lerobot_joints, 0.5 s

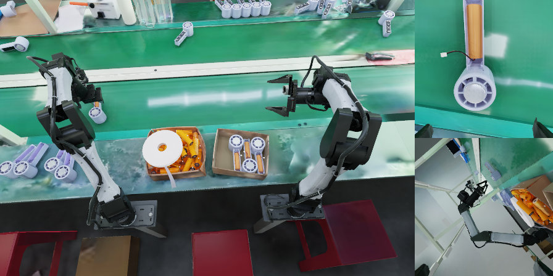R joints -14 101 79 -65 -77 38, 357 -231 238, 25 94 -23, -61 -3 -79, 91. L joints 22 131 122 -72 2 10, 451 487 114, 17 4 -98, 21 -98 0, 88. Camera -151 3 899, 46 0 -89, -4 -100 -2
{"right_j1.pos": -14.3, "right_j2.pos": 101.3, "right_j3.pos": 78.7, "right_j4.pos": -64.9, "right_j5.pos": -76.5, "right_j6.pos": 38.5, "right_grip.pos": 99, "left_j1.pos": 22.0, "left_j2.pos": 130.7, "left_j3.pos": 122.4, "left_j4.pos": -72.2, "left_j5.pos": 2.3, "left_j6.pos": 9.8, "left_grip.pos": 96}

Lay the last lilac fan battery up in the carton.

{"right_j1.pos": -14.3, "right_j2.pos": 101.3, "right_j3.pos": 78.7, "right_j4.pos": -64.9, "right_j5.pos": -76.5, "right_j6.pos": 38.5, "right_grip.pos": 99, "left_j1.pos": 23.6, "left_j2.pos": 131.3, "left_j3.pos": 120.4, "left_j4.pos": -70.8, "left_j5.pos": 2.8, "left_j6.pos": 10.5, "left_grip.pos": 96}
